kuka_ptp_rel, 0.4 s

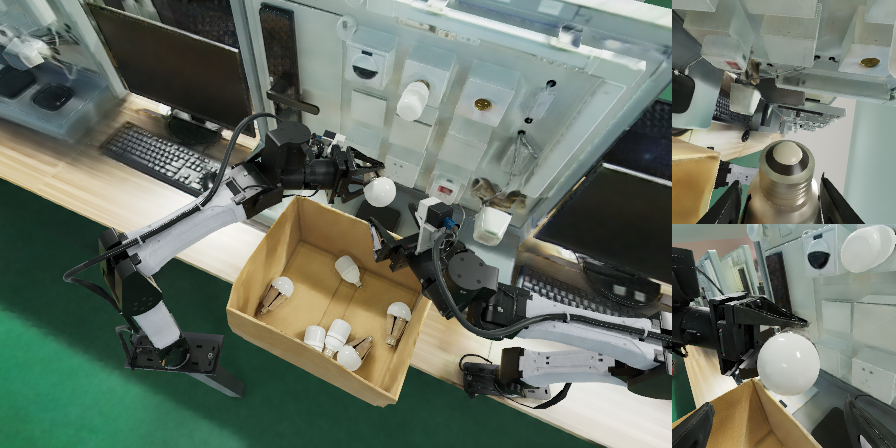R joints 77 66 59 7 45 11, 199 -78 398, 85 52 0, 51 -84 -19, 86. L joints -48 99 99 -15 28 -89, 292 -40 393, 24 -95 -22, 15 -19 97, 50. Camera -173 8 982, 51 3 -86, 8 -100 1

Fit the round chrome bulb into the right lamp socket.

R: PTP_REL {A1 -1.22, A2 1.20, A3 1.58, A4 -0.55, A5 -1.69, A6 0.42}
R: GRIP(87.0)
L: PTP_REL {A1 0.06, A2 0.03, A3 -0.03, A4 -0.13, A5 -0.08, A6 -0.14}
L: GRIP(23.1)
